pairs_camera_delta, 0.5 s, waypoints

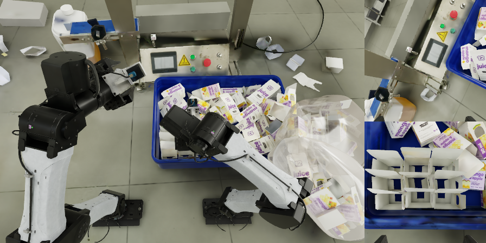R 33 52 649, -3 3 100, 100 -5 3, 70. L -159 -121 535, 31 -52 80, 43 82 37, 71. Camera 875, 2 -49 -87

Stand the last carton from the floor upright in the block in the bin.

done
